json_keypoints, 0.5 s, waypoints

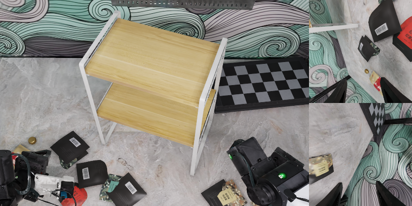R 235 -308 172, 55 -53 -64, 47 -44 77, 59. L 270 279 116, 76 -22 -62, -58 20 -79, 60. Camera -126 0 924, 59 0 -81, 0 -100 0
{"right": {"points": [168.1, -244.7, 249.0, 216.2, -290.5, 141.5, 253.1, -325.7, 202.3]}, "left": {"points": [178.8, 304.7, 190.5, 246.3, 286.9, 85.1, 292.9, 270.9, 147.7]}}

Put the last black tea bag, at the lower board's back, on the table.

{"right": {"points": [168.1, -244.6, 249.1, 216.0, -290.2, 141.2, 253.4, -325.9, 202.8]}, "left": {"points": [178.0, 304.5, 191.0, 241.8, 286.3, 83.4, 290.8, 271.2, 144.6]}}
